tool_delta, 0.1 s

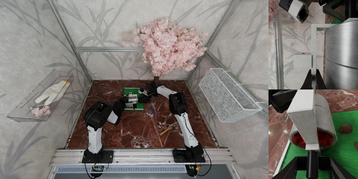R 51 758 498, -86 47 -20, -10 23 97, 54. L -65 683 489, 35 8 93, 1 100 -8, 8. Camera 797, 0 77 64, 100 0 0

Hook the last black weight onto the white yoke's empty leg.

R501507497499501500459 L501499500501501499492
